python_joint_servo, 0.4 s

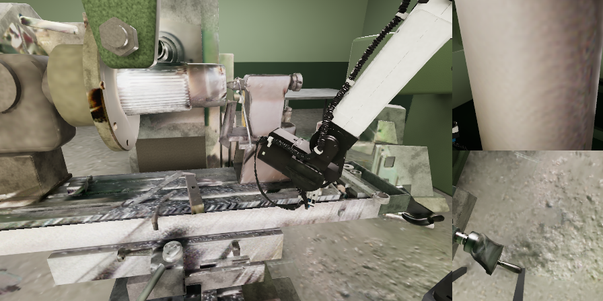R joints -12 77 98 -84 -6 -12, 274 -271 313, 46 0 -89, 2 -100 1, 94. L joints 31 102 41 -7 85 -110, 326 229 117, 53 -84 -7, 85 53 3, 60. Camera -35 693 320, 83 -44 -35, -47 -88 0
right.servo_j([-0.207, 1.342, 1.710, -1.467, -0.098, -0.208])
right.gripper.move(0.094)
left.servo_j([0.538, 1.785, 0.718, -0.120, 1.491, -1.918])
left.gripper.move(0.060)

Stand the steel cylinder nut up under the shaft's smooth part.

left.servo_j([0.525, 1.801, 0.719, -0.091, 1.490, -1.964])
